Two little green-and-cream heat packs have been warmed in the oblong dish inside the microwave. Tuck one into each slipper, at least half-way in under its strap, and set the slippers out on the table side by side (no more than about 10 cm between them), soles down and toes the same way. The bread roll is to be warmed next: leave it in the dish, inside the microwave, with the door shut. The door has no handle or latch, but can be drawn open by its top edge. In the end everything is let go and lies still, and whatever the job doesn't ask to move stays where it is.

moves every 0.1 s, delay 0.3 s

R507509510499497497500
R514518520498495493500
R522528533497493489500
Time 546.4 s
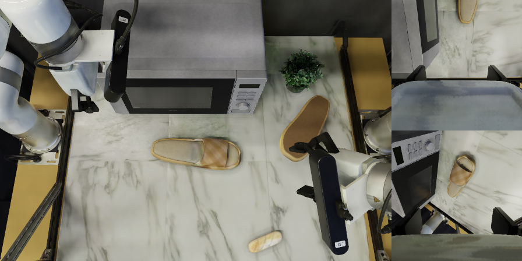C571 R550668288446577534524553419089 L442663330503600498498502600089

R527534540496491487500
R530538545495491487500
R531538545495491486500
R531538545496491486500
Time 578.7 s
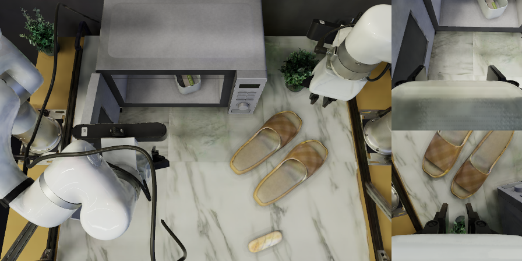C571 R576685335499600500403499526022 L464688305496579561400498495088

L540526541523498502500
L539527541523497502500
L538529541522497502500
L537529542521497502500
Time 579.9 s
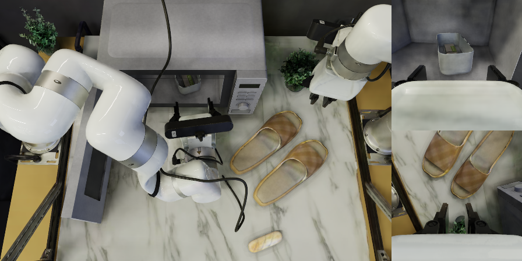C571 R576685335499600500403499526022 L494721353486518597401500486088

L499500509
L498500518
L495500525
L495500527
L494500528
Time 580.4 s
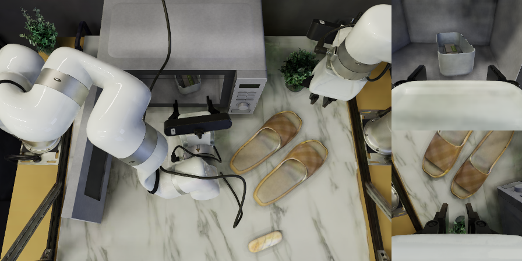C571 R576685335499600500403499526022 L494721356487518598401500486088

L494500528
L495500525
L496500521
L497500511
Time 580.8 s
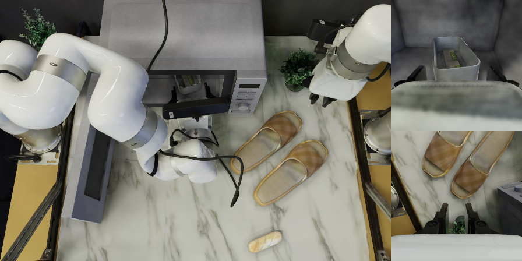C571 R576685335499600500403499526022 L492721366487518598401500486088

L498500504
L494500497
L489500493
L491500494
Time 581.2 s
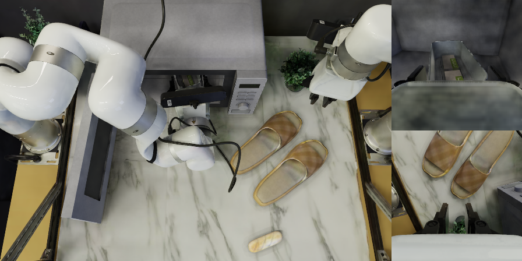C571 R576685335499600500403499526022 L491721374486518597401500486088

L495500496
L497500498501500500461
L499500499501500500461
L499500500500500500471
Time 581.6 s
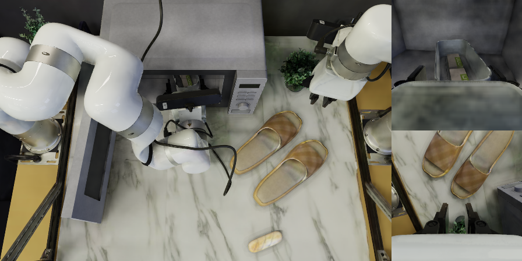C571 R576685335499600500403499526022 L488721372486518597401500486088

L499500500500500500477
L499501500500500500477
L500501500500500500477
L500500500
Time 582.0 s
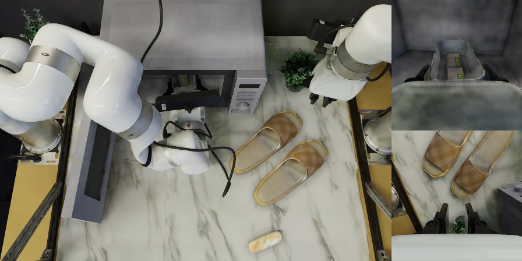C571 R576685335499600500403499526022 L488721372487517598401501486073

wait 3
L500494493
L500488486
L502491468
L503497452
L505499446
L505499446
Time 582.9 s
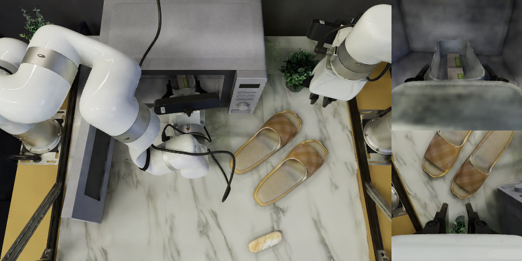C571 R576685335499600500403499526022 L487719369486517598401500486073

L506500446
L506500445
L505502445499501500490
L504505446499502499490
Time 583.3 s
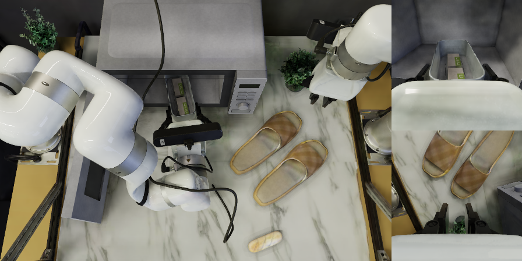C571 R576685335499600500403499526022 L488718344486517598401500486073

L502512448500506499490
L500518449500508500490
L498523457500507500490
L499527465499506499490
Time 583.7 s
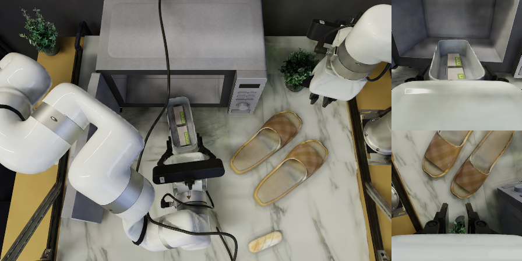C571 R576685335499600500403499526022 L489719324488517598401500487073

L500524482500503500490
L501520495
L501510500
L500502500
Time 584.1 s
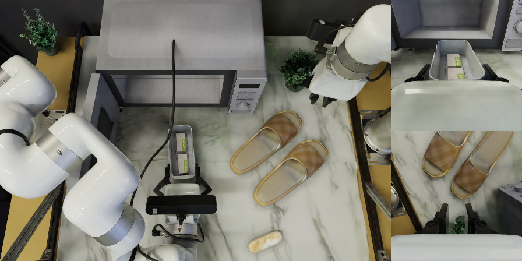C571 R576685335499600500403499526022 L488730305499517599400500499073

hold
hold
R486506496500498500500
R472512491500496500500
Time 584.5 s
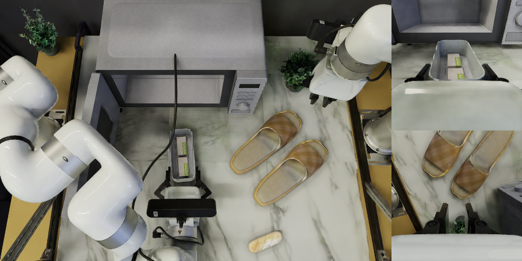C571 R576685335499600500403499525022 L489734304499517599400500499073

R458519485500493498500
R448522481500491499500
R444525480500491499500
R443526480500491498500
R442526480500491498500
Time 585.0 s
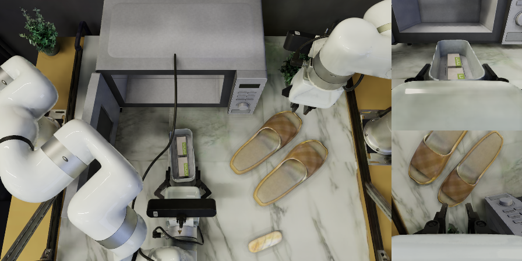C571 R565688332499600500402499520022 L489734304499517599400500499073

R441526480500491499500
R442526481500491499500
R442526481500492499500
R452520484500493500500
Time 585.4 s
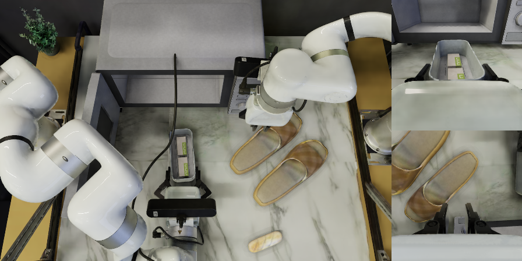C571 R537700322499600500400499504022 L489734304499517599400500499073

R464516487500495500500
R481508493
R494503498
hold
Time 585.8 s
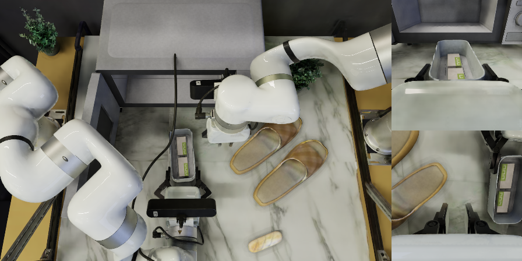C571 R516709315500600500400500492022 L489734304499517599400500499073

hold
hold
hold
R488504496
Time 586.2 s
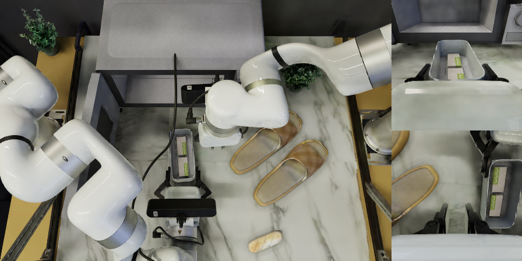C571 R513710313500600500400500491022 L489734304499517599400500499073

R476508491500499499500
R459514484
R445518480500499500500
R453526483
R466532487500499500500
R484536494
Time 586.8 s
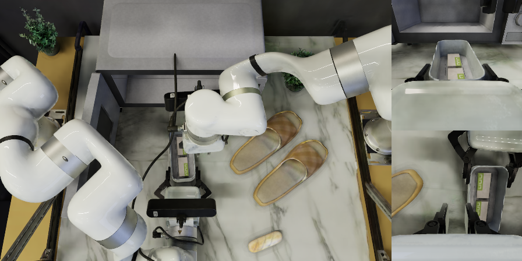C571 R500714309501600500400501490022 L489734304499517599400500499073

R495538498
R501531500
R502525500
R501512500500500499513
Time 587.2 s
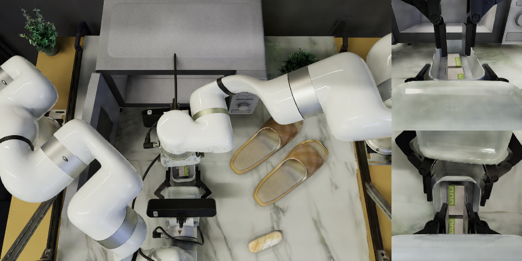C571 R488727304500600500401500489022 L489734304499517599400500499073

R502504500500500499513
R499500500500500500510
hold
hold
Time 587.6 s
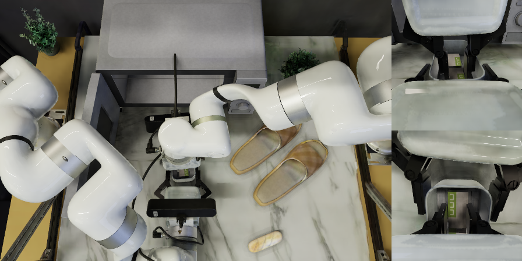C571 R489735304502600500401502489029 L489734304499517599400500499073

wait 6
R500506500
R500512499
R501509500500500500478
R501503500500500500478
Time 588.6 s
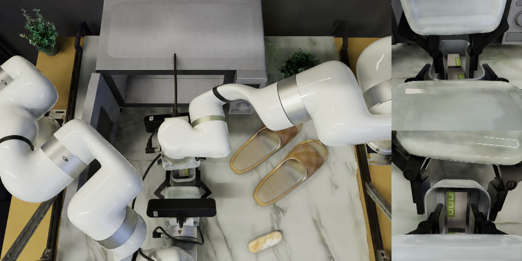C571 R488735304502600500401502489035 L489734304499517599400500499073

R500500500500500500484
R500500500500500500486
R500499500500500500486
R500499500500500501486
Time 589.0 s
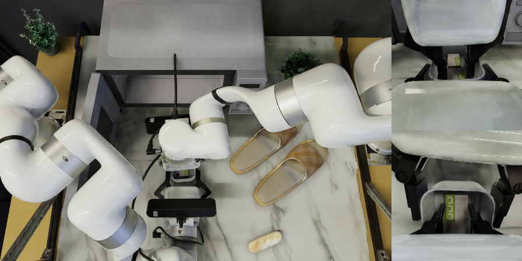C571 R489738304502600500401502489028 L489734304499517599400500499073

hold
hold
hold
hold
hold
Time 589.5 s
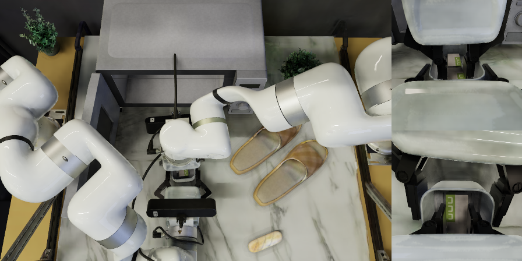C571 R489738304501600500401501489028 L489734304499517599400500499073

R500487499
R500474499
R501459500500507501490
R504452502500514500490
R511467504500528501490
R517485506500542502490
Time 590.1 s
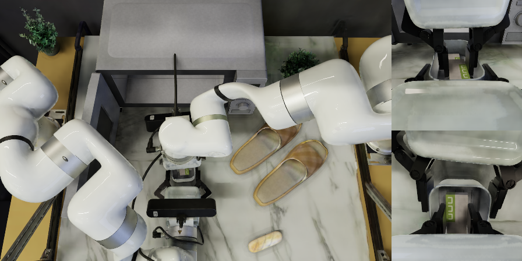C571 R489731304502600500400502492027 L489734304499517599400500499073

R525497508500543499490
R524498508501543499490
R523497507501543500490
R524498507500543500490
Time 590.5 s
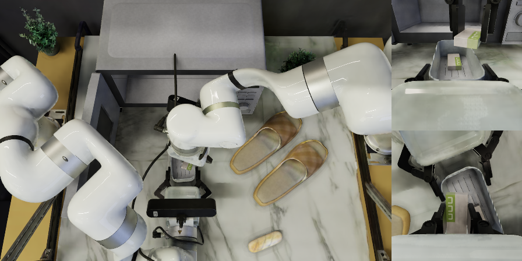C571 R495720306501600500409501541027 L489734304499517599400500499073

R524498508500543500490
R524498508501543500490
R524498507501543500490
R523498507500543500490
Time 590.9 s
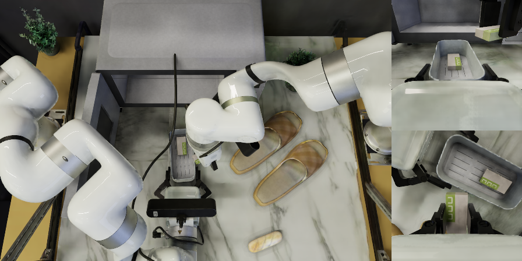C571 R504719309501600500457500590027 L489734304499517599400500499073

R523498507500543500490
R523497507500543500490
R524497507500543500490
R524498508501543500490
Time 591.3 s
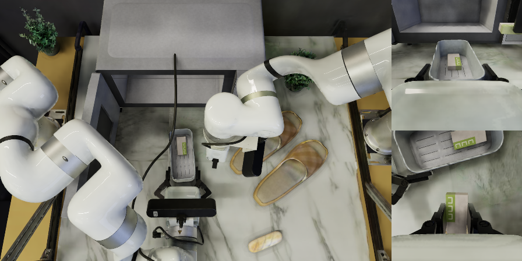C571 R514718311501600500525500597027 L489734304499517599400500499073

R523498507501543500490
R523498507500543501490
R523498508500543501490
R524498508500543500490
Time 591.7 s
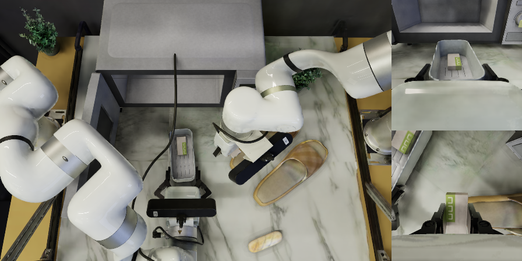C571 R524718314501600500582499558027 L489734304499517599400500499073

R523498507500543500490
R523498507500543500490
R523498507500541500490
R522498507500540500490
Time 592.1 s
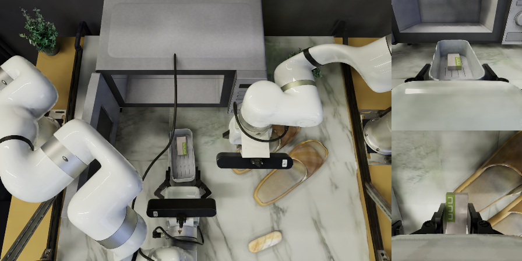C571 R533717317500600500600500492027 L489734304499517599400500499073

R517498505500532500490
R512498504500522500490
R506499502500511501490
hold
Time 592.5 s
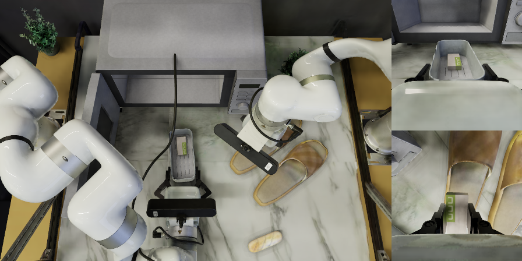C571 R542716320500600500575500434027 L489734304499517599400500499073

hold
hold
hold
R508502489
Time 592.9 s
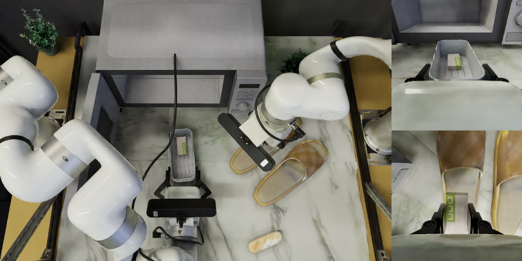C571 R544716321500600500565500424027 L489734304499517599400500499073

R516505478
R528508463
R536510453
R536515456500500499490
R532519462
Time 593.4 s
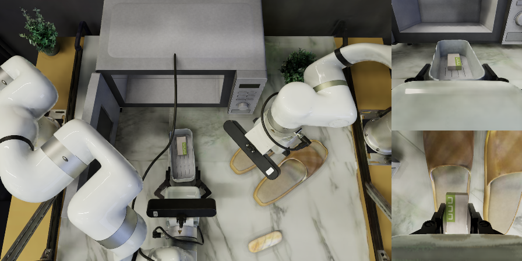C571 R549717314499600500564500423027 L489734304499517599400500499073

R522528480
R512536497
R511532506
R512522508
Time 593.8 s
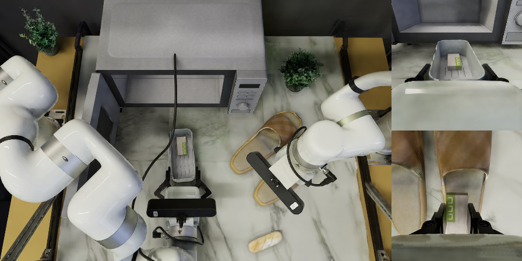C571 R561722298499600500563500423027 L489734304499517599400500499073

R507510505500500499514
R504503502500500499510
R500500500500500500508
hold
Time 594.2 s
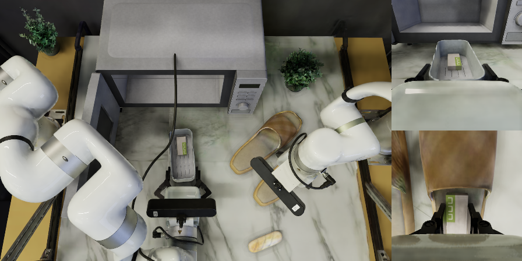C571 R566734298500600500564500423028 L489734304499517599400500499073

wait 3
R490500492
R480500484
R477500481
R478500482
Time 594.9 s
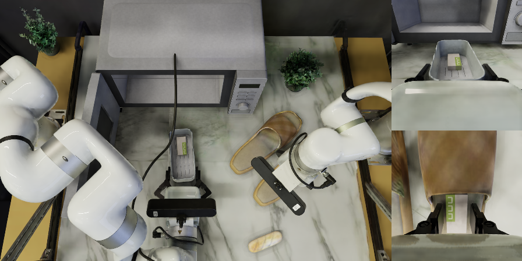C571 R566735298500600500564500423037 L489734304499517599400500499073

R487500489500500500473
R496500496500500500473
R500501500500500500481
R500500500500500500495
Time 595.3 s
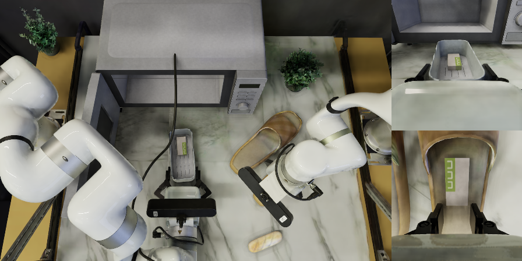C571 R557735291500600500564500423033 L489734304499517599400500499073

hold
hold
hold
R509501507
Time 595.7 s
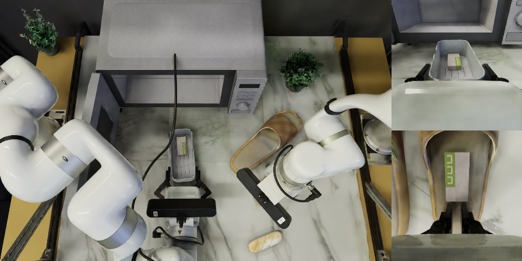C571 R557735291500600500564500423010 L489734304499517599400500499073

R519501515
R524501519
R523500519
R521500517
R519500515
R511500509
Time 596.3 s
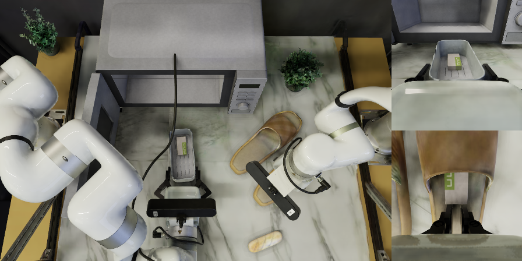C571 R564735296500600500564500423010 L489734304499517599400500499073

R503500503
hold
hold
R495491496
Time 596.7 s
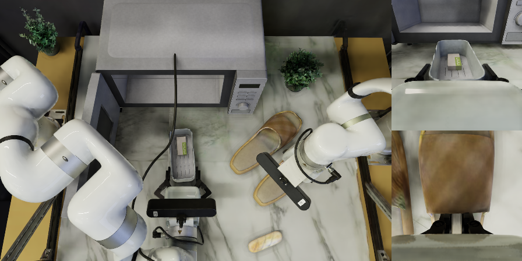C571 R570735301500600500564500423010 L489734304499517599400500499073

R490482492
R485464492499502502500
R486452496500505502500
R465461505500521502512
R448476512499536502512
